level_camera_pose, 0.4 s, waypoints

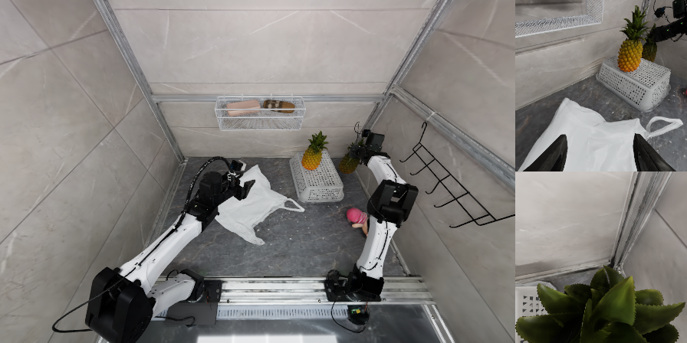R 561 623 684, 24 56 79, 97 -6 -25, 29. L -43 526 407, 62 28 73, 77 -1 -64, 59. Camera 802, 0 76 65, 100 0 0
R640656421524556579597494475029 L489632352562528573577499436059

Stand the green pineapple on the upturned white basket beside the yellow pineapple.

R629622414517550585599494484000 L489632352562528573577499436060
